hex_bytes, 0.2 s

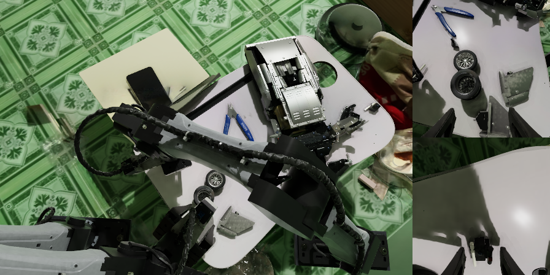R -94 710 143, 0 100 0, -37 0 93, 41. L -32 653 -6, 45 73 52, 75 1 -67, 64. Camera 728, -2 97 26, 100 2 0

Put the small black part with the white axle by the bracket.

8008008008008008008E08018537C27F87F77F950B
